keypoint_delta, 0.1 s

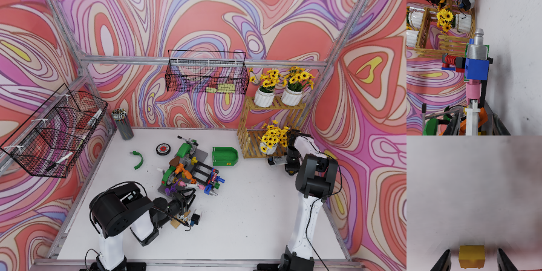R 486 803 534, 26 97 -4, 19 -1 98, 45. L -28 747 367, 72 16 68, -2 98 -21, 31. Camera 818, 2 72 70, 100 -2 0

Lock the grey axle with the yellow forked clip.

R500500500499500496501500504 L500498500501501501500492501
